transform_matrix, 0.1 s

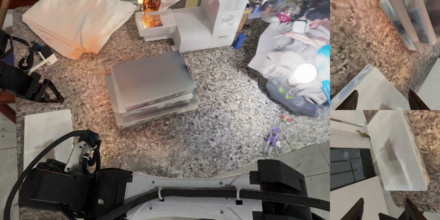R 204 180 145, 49 52 -70, -28 -67 -69, 55. L 423 193 119, -9 -56 -82, -52 -68 52, 66. Camera 56 7 703, 43 -18 -89, -21 -97 9
right matrix: 0.828 -0.275 0.488 0.204 -0.529 -0.672 0.519 0.180 0.185 -0.688 -0.702 0.145; gripper: 0.055
left matrix: 0.848 -0.522 -0.091 0.423 -0.477 -0.676 -0.562 0.193 0.232 0.520 -0.822 0.119; gripper: 0.066

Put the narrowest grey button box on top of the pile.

right matrix: 0.812 -0.331 0.480 0.179 -0.561 -0.670 0.487 0.197 0.161 -0.665 -0.730 0.117
left matrix: 0.789 -0.605 -0.111 0.434 -0.552 -0.618 -0.559 0.203 0.270 0.502 -0.822 0.105; gripper: 0.065
